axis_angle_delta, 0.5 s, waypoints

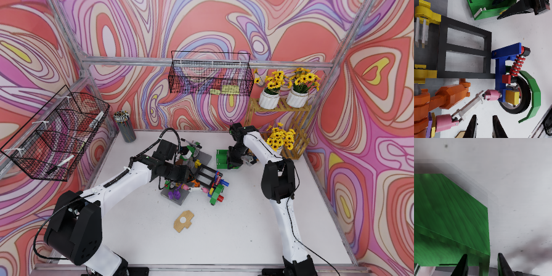R 469 -116 45, -1 27 -96, -100 0 1, 28. L 329 67 143, 23 -62 -75, -37 -77 53, 14. Camera -90 15 818, 70 -1 -72, 0 -100 2

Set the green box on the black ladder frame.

right position: -0.1 0.6 0.3; rotation: 0.23 -0.85 0.48 0.8; gripper: 2.8
left position: -0.1 0.0 -0.1; rotation: 0.50 -0.14 0.85 0.2; gripper: 1.5
